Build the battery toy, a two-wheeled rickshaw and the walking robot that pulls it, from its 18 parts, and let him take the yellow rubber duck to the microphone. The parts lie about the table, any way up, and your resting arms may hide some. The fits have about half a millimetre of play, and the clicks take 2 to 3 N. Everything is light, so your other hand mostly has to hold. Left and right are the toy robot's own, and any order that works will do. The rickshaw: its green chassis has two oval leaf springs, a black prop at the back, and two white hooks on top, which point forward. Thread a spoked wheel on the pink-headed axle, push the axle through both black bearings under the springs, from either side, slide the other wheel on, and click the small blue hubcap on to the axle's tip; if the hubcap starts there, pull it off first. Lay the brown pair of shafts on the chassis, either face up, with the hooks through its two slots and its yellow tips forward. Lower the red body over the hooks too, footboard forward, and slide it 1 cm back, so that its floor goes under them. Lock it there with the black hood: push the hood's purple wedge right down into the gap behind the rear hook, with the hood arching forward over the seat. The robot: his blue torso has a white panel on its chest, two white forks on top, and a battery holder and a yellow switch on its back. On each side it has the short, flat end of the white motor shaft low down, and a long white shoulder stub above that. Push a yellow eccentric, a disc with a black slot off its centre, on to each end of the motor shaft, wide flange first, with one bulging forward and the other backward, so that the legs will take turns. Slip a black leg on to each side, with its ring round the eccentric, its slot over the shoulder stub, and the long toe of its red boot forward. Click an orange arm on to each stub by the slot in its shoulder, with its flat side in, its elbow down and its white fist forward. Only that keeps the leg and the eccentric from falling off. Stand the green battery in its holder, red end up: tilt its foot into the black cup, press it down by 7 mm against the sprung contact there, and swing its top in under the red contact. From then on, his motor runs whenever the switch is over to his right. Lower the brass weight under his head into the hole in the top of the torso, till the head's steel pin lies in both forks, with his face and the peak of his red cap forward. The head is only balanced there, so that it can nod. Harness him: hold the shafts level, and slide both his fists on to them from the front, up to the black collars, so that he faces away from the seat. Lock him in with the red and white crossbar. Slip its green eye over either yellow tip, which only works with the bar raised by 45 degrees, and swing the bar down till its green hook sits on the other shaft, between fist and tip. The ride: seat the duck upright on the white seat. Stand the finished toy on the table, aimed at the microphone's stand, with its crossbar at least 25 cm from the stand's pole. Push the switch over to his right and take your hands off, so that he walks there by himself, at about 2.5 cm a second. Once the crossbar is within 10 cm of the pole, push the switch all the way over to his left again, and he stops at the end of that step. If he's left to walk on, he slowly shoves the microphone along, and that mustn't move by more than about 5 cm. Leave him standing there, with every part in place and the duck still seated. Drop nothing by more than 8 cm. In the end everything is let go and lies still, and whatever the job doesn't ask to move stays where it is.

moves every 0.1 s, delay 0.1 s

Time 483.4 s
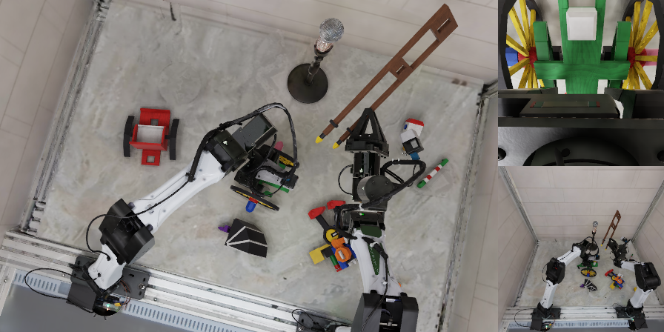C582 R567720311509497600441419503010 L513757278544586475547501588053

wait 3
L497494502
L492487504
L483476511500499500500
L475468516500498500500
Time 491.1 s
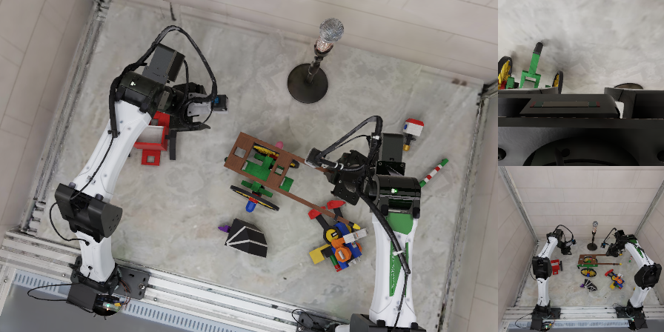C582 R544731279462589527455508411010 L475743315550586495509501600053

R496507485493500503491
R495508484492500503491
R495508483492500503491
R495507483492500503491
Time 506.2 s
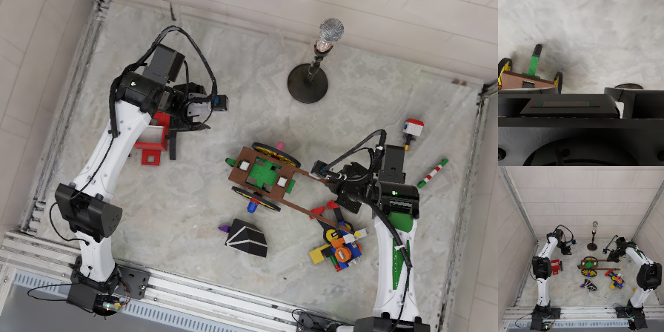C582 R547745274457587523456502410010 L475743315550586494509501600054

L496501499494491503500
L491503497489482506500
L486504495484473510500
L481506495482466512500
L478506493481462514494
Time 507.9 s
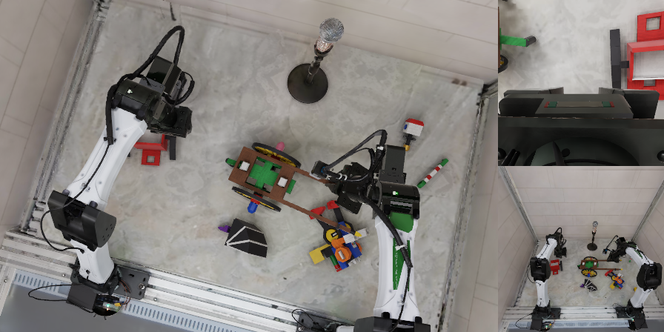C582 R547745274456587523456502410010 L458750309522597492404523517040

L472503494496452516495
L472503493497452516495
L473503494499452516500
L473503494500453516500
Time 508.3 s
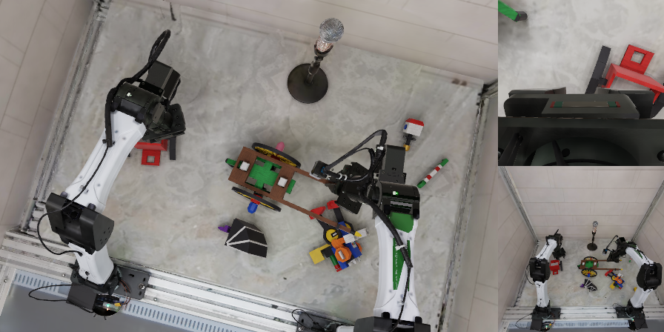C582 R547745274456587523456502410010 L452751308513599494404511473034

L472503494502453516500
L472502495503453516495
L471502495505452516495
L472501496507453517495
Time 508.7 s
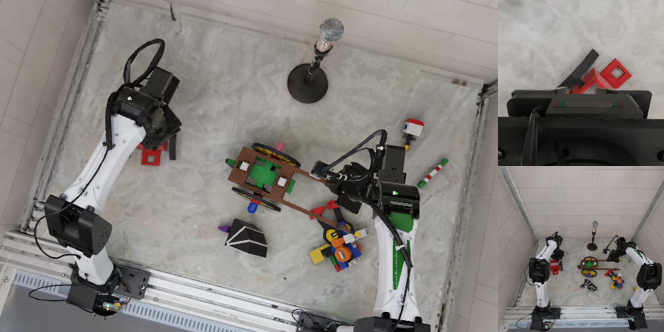C582 R547745274456587523457502410010 L447753305503600496424500435030

L471502495508453517500
L473501496510455516500
L473501497511456516500
L475504499511463514500
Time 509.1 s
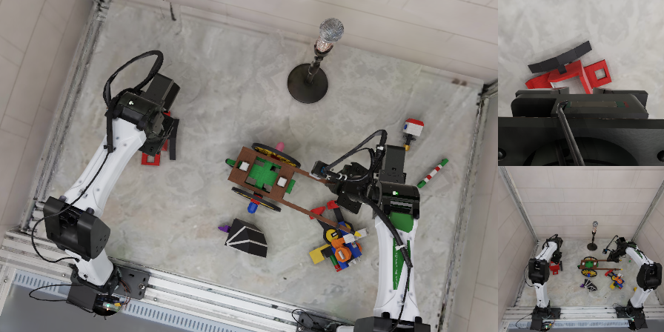C582 R547745274456587523457502410010 L441755303492600498459495409027

L476508501510468513500
L479513501508479510500
L482515503506487508500
L486510504505493506500
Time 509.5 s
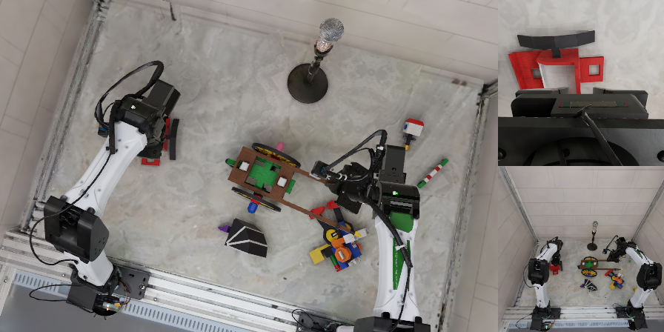C582 R547745274456587523457502410010 L437760302484599500485497401027

L490502506505496505500
L490497506504497505500
L490497504503498505500
L489496503503498506500
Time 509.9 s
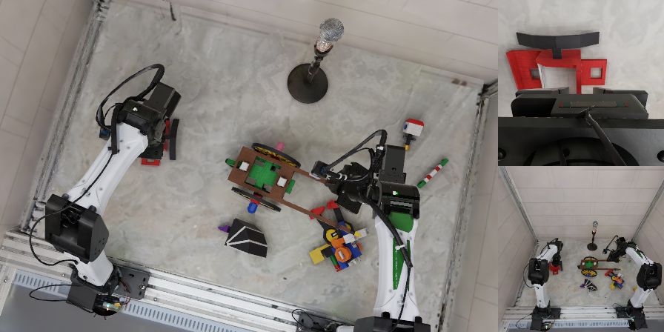C582 R547745274456587523457502410010 L437762302484599501488500401027

L489496502502499506500
L489496502502499506500
L489496501502499506500
L489496501502499506500
L489496501502499505500
L489496501502499505500
L489497501502499505500
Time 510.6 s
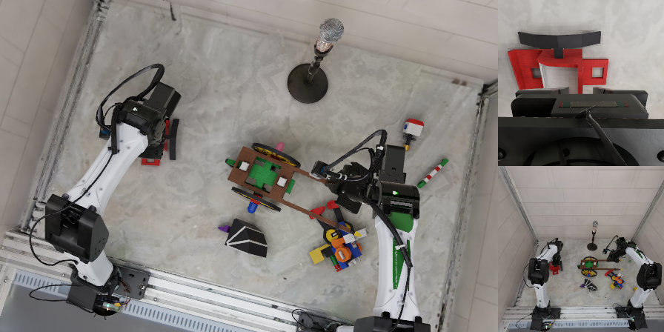C582 R547745274456587523457502410010 L437762303484599502489500401027

L489497501501499505500
L489497500501499506500
L489497500501499506500
L489497501501499506500
L489497500501499506500
L489497500501499506500
L489497501501499506500
L489497501501499506500
L489497501501499506500
L489497500501499506500
L489497501501499506500
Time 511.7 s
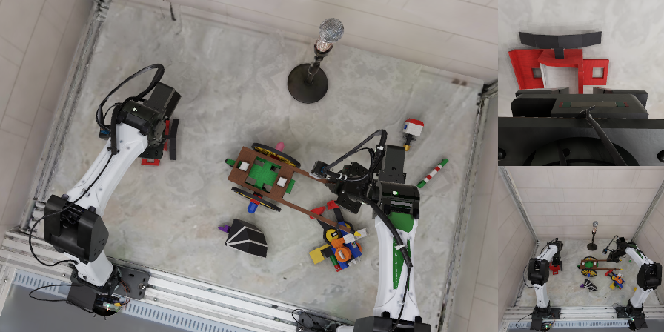C582 R547745274456587523457502410010 L436762303484599503489501401027

L490497500501499505500
L491497500500499504500
L492497499500499504500
L492497499500499504500
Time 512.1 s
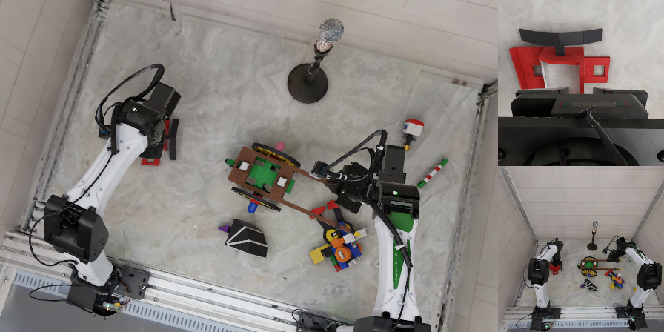C582 R547745274456587523457502410010 L436762303482598503488501401027

L490504499500499504500
L489509500500499504500
L488512500500499504500
L489509502501499503500
L490508503501499503500
L491508503501499503500
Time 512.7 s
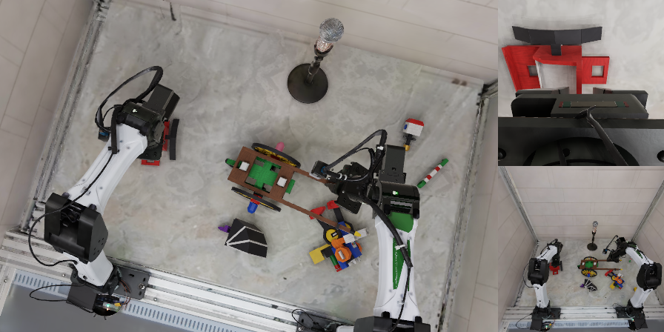C582 R547745274456587523457502410010 L435765302482598503489501401027

L491508502501500503500
L491510501501500504500
L490510501500500504500
L490509502501500504500
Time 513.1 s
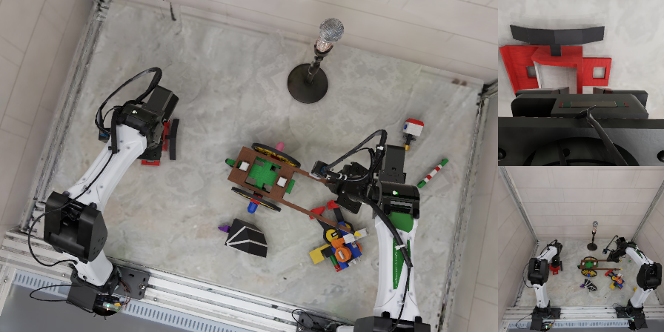C582 R547745274456587523457502410010 L434767302482598503490501401027

L491506502501500503500
L491505501500500504500
L492503502500500504500
L493502501500501504500
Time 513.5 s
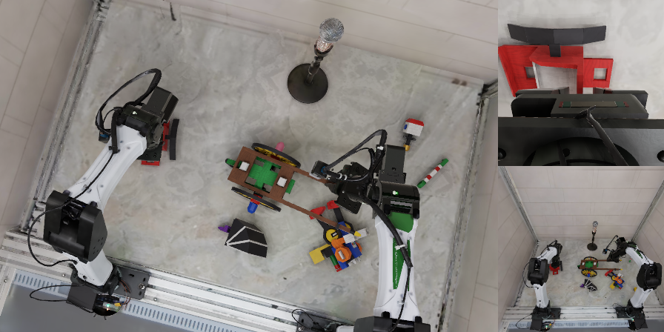C582 R547745274456587523457502410010 L434768303482598504491502400027

L493502501500501504500
L493502501500501504500
L492502501500501504500
L492502501499500504500
L493502500499500503500
L494502500
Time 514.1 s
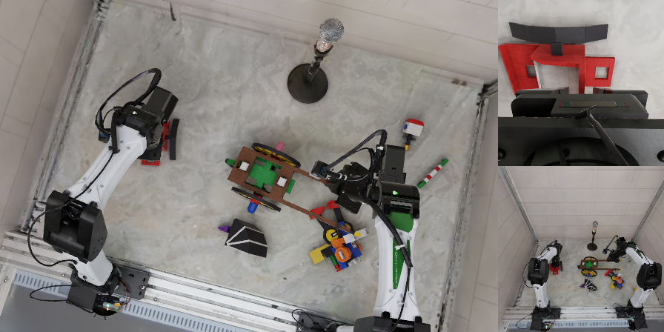C582 R547745274456587523457502410010 L433768303482598504490503400027

L494502500
L495502499
L495502499
L495502499
L495502499
L495502499
L495502499
L496502499
L497502499
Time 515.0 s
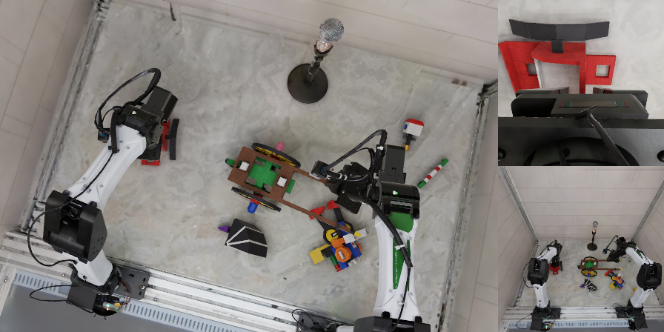C582 R547745274456587523457502410010 L432768303480598505491503400027

L498502498
L499503498
L499503498
L499503498
L499503498
L499503498
L499503498
L499503498
L499502498
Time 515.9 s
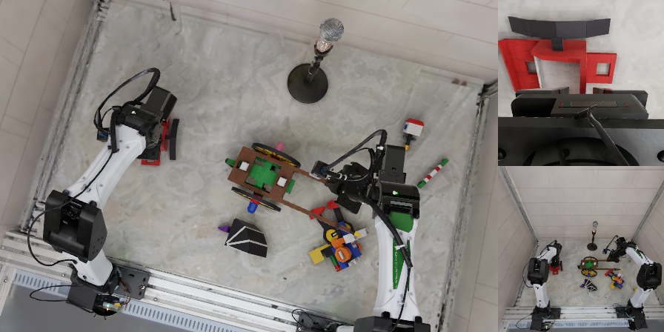C582 R547745274456587523457502410010 L432769303480598504490503400027

hold
hold
hold
L500500499500500500474
L500500499500500500474
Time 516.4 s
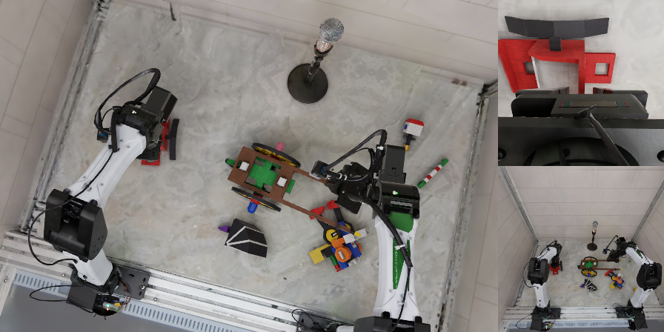C582 R547745274456587523457502410010 L432769303479598504490502400018

L500500500500500500490
L501500500500500500495
L501500500500500500495
L501500500500500500495
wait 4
L500490500
L500481500
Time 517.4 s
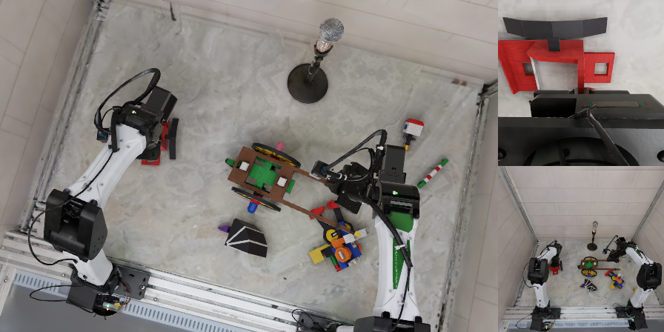C582 R547745274456587523457502410010 L432769303479598503490501400006

L507466499500506499495
L514454498500511497495
L527453492500523494495
L539454486500532491495
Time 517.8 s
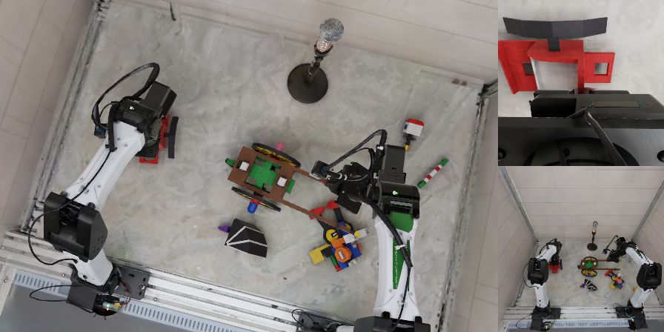C582 R547745274456587523457502410010 L433762304479598503485500401006

L547456481500539488495
L551455482500542486495
L550455485502543486495
L550456486503544486495
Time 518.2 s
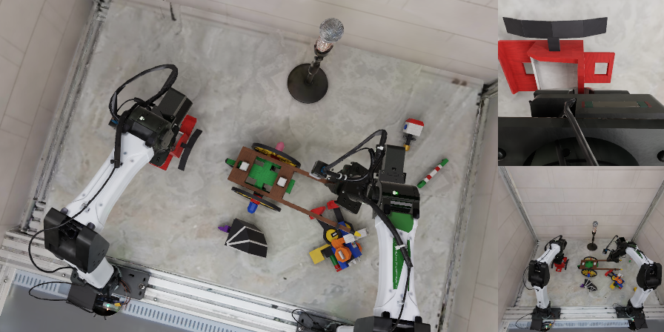C582 R547745274456587523457502410010 L444753299486599506455499411006

L551456485503545486495
L551456485504545486495
L551455485505545486495
L551455484506545486495
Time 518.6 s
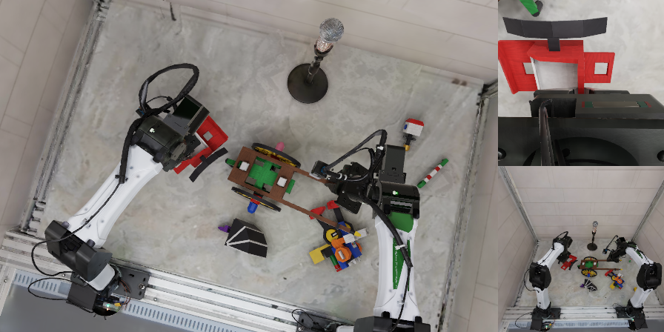C582 R547745274456587523457502410010 L460743295500600508419505442006

L551455483507545486495
L551455484508545485495
L552460485508546486495
L554464486509546486495
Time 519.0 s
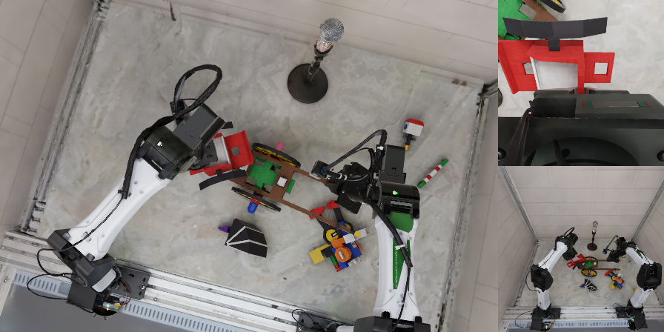C582 R547745274456587523457502410010 L473733290513599510403515481006

L557479491509544487495
L560494494508543488495
L556506498507536489495
L553508502508530488495
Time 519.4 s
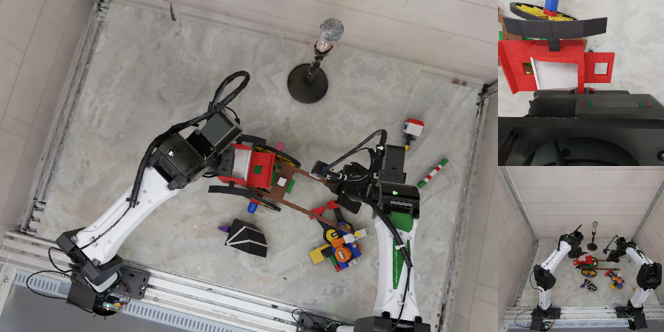C582 R547745274456587523457502410010 L486730286522597507405520522006

L542506503508520487495
L533506502506513488495
L525502502505507489495
L522492504505505489495
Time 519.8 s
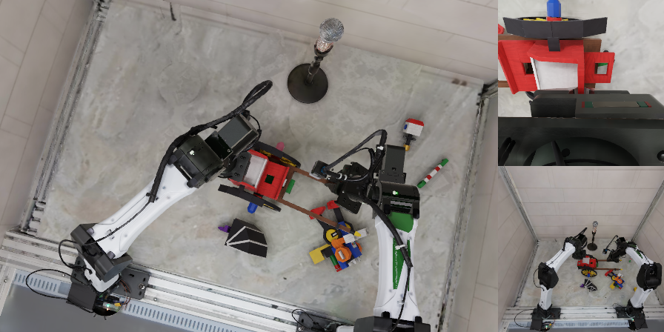C582 R547745274456587523457502410010 L493737286524597504411521540006

L520485504505504488495
L518483503504503489495
L517484502504503489495
L516484501503503490495
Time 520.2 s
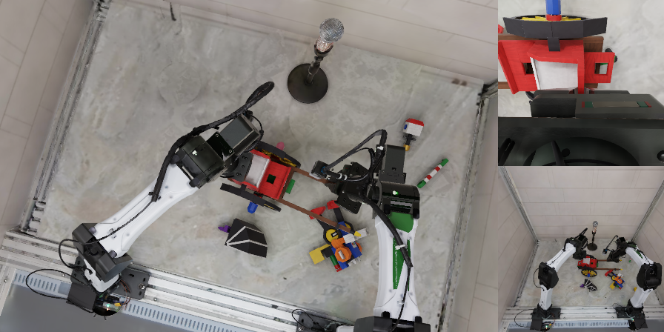C582 R547745274456587523457502410010 L494738286526597505411521541006

L516484501503503490495
L516484501503502490495
L516484501503502490495
L516484501503502490495
L516484501503502490495
L516484501503502490495
L514485501503502491495
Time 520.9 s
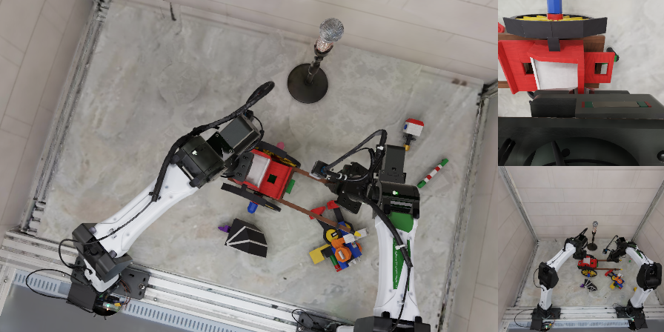C582 R547745274456587523457502410010 L495738287526596505412522542006

L511486501503502492495
L506488500502501494495
L503489500502501496495
L501489500502500497495
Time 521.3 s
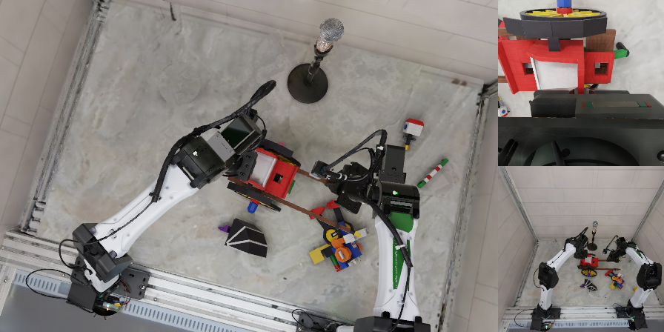C582 R547745274456587523457502410010 L498737287532595505414526543006

L501490500502500497495
L501490500502500497495
L501490500502500497495
L501490500502500497495
L500490500502500497495
L500491499
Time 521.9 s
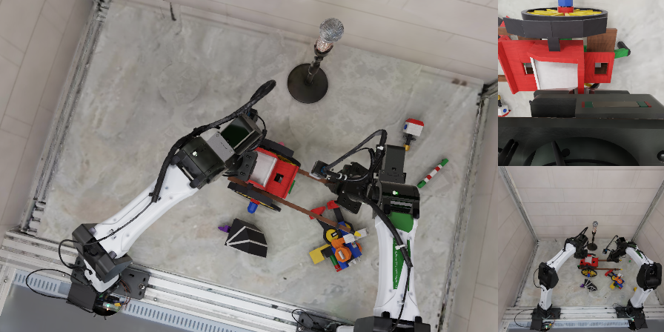C582 R547745274456587523457502410010 L498736287533594506414527543006

L500494499
hold
hold
hold
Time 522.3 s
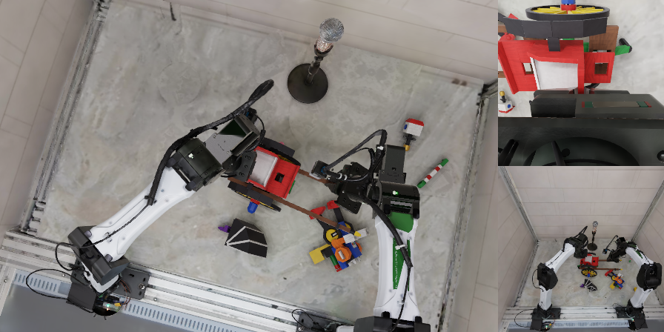C582 R547745274456587523457502410010 L498734287534594507415528544006

L501504499
L502507498
L503509497
L504507498
L504503499
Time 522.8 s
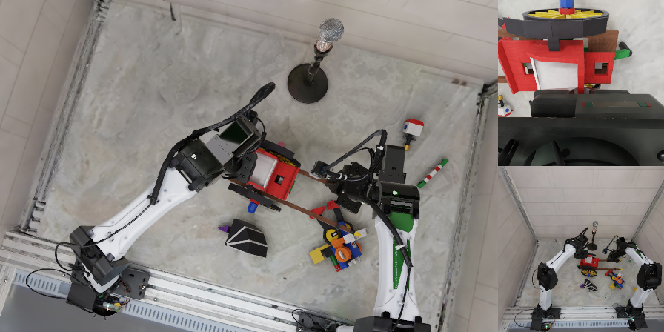C582 R547745274456587523457502410010 L498737286533594506415527544006

L504502500
L503503500501499500495
L502503500
L502502500
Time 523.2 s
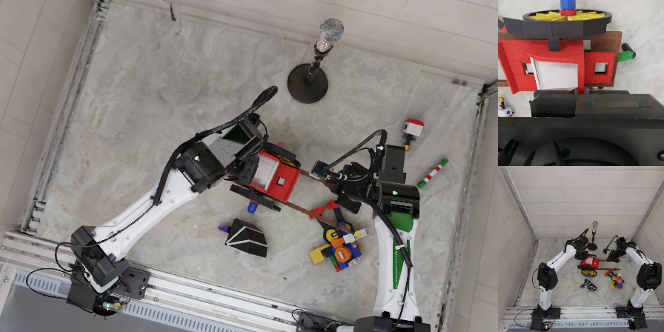C582 R547745274456587523457502410010 L499739285534594506415528545006

L500502501
L499502502
L499502502
L499502502
L499501502
L498501502
L498501502
L498501502
L499501502
L498501502
L499501502
L499501502
L499501502
L499501502
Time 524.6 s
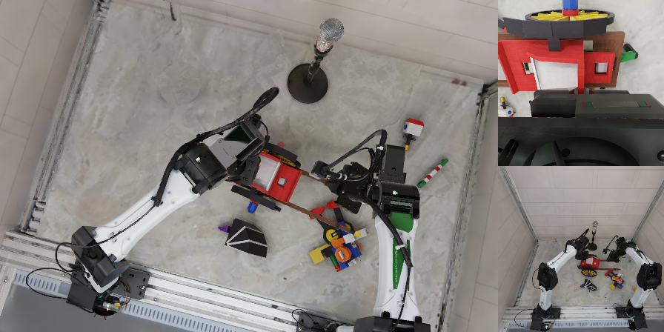C582 R547745274456587523457502410010 L500739285534594506415528545006

L499501502
L499501502
L499501501
L499501501
L499501501
L499501501
L499501501
L499501501
hold
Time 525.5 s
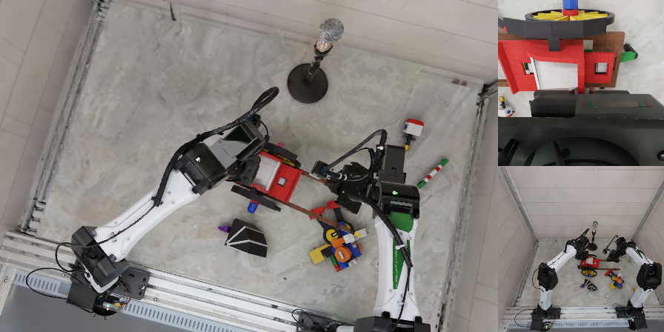C582 R547745274456587523457502410010 L500739285534594506415528544006

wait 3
L501502500
L501504500
L502507499
L503509499
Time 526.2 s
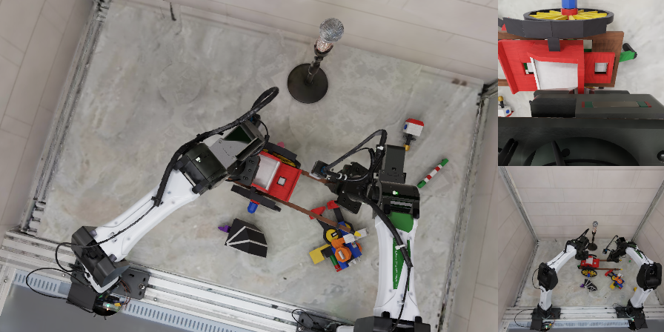C582 R547745274456587523457502410010 L500739285534594507415528544006

L503507499
L503506499
L503508499
L503506499
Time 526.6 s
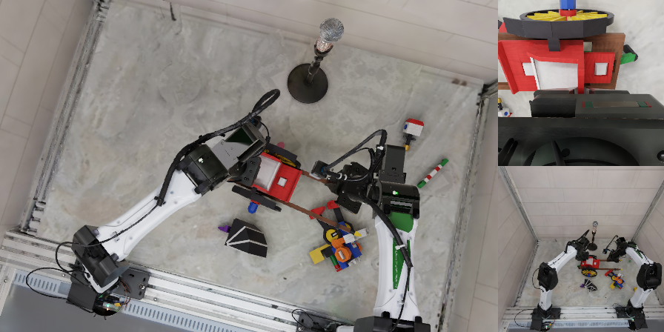C582 R547745274456587523457502410010 L500742285533594507414527544006

L502504499
L501502499
L501502499
hold
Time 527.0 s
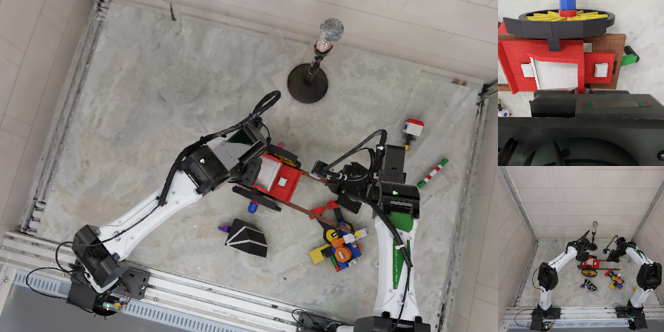C582 R547746274456587523456502410010 L501743285534594507414527544006

hold
hold
L500501499500500500514
L500500499500500500509
L500500500500500500507
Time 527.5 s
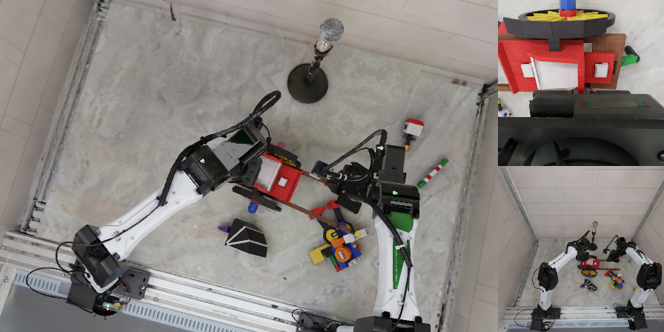C582 R547746274456587523456502410010 L501743285534594507415527544012

hold
L500501500
L501504499
L501507499
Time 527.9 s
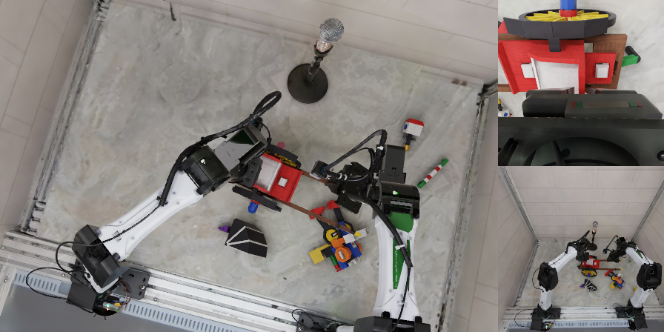C582 R547746274456587523456502410010 L501743285534594507415528544015

L502509498499499500500
L502509499
L502509500
L502509499
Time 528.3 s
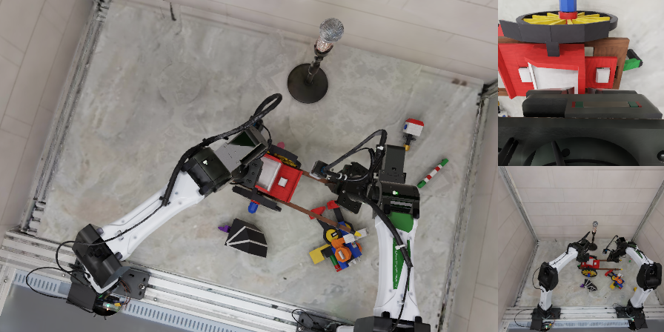C582 R547746274456587523456502410010 L502746284534594507414528543015

L501508499499500501500
L501507498
L500508498498500502500
L499511497498500502500
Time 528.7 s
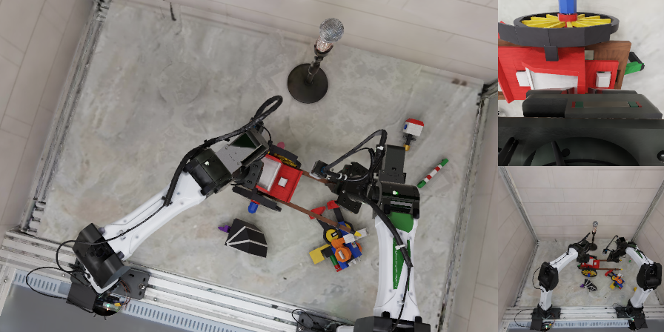C582 R547746274456587523456502410010 L502748284534594506414528543015

L498513496497500503500
R500500500 L496514498497500503500
R501500500 L494513499498500504500
L491514500498500504500
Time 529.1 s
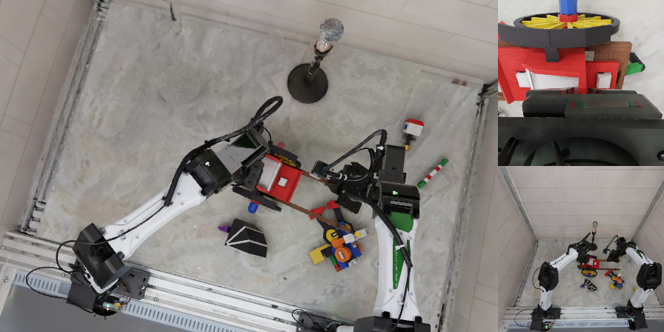C582 R547746274456587523457502410010 L502748284534594506414528543015

R502500500499500500492 L489515501498499504500
R502500500 L487516502497499505500
R503500500500501499492 L486517501497500506500
R504500500 L484517502497499506500
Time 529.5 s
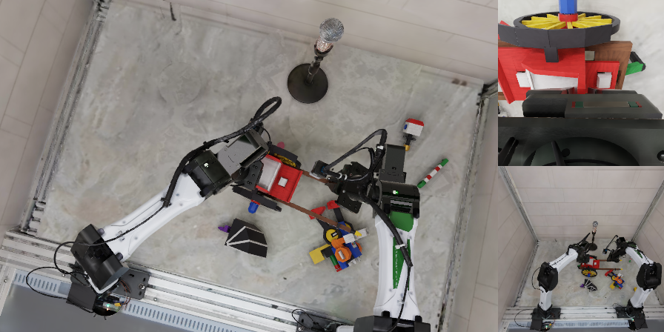C582 R547746274456587523457502410010 L502748284535593507414529543015

R504501499 L482518503497499507500
R505501499 L481519504497499507500
R505501498 L480519504497499508500
R505501498 L481519503497500508500
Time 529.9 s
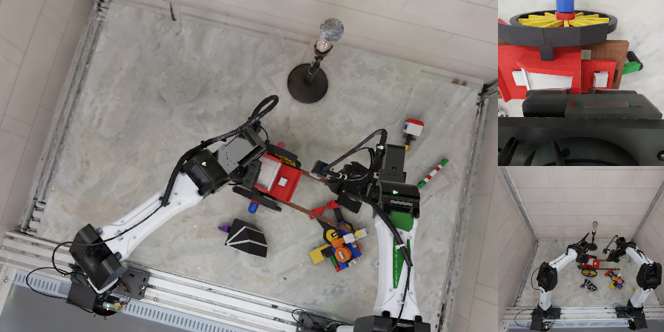C582 R547746274456587523457502410010 L501748284535593507414529542015

R505501498 L482518502497500508500
R505501498 L483518502497500508500
R505501498 L483518501497500508500
R504501498 L486514501497500507500
